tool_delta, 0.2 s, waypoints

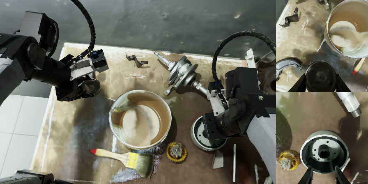R 215 613 125, -1 100 6, 99 0 12, 40. L -134 546 227, 48 87 8, 29 -7 -95, 48. Camera 700, 0 93 36, 100 0 0

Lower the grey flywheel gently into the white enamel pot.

R500500501500499500499 L502481473511501495455
